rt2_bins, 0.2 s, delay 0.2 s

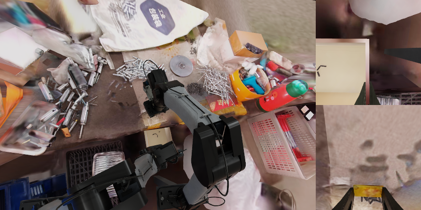R 356 -132 13, 4 1 -100, 40 -92 0, 43. L 153 -171 -89, 4 -38 -92, -99 -13 1, 3. Camera 150 1 700, 31 -21 -93, -6 -98 20

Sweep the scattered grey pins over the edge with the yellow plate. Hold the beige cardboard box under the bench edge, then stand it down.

0 120 125 128 128 128 128 163 128 128 128 128 128 128 255
